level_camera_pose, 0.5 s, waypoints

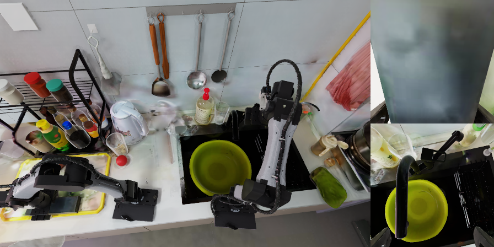R 302 629 444, 5 87 49, 100 0 -10, 93. L -591 917 163, -9 100 -2, -7 1 100, 89. Camera 957, 1 83 56, 100 -1 0
R576657361505587549600500490093 L352729291491600498493501600089

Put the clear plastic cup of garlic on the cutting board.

L357719296488599500492499600090
